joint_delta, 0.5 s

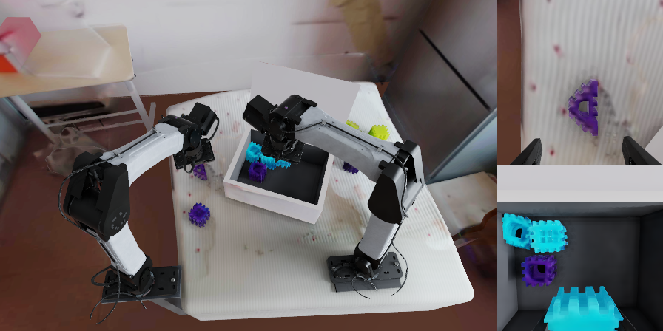R joints 44 101 94 -76 19 66, 288 -104 175, 31 -14 -94, -39 -92 1, 48. L joints -30 99 74 -50 -13 -41, 339 160 96, 32 8 -94, 21 -98 -1, 68. Camera -172 22 865, 53 -3 -85, -7 -100 -1

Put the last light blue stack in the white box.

R495503309724497495489 L500500500500500500501
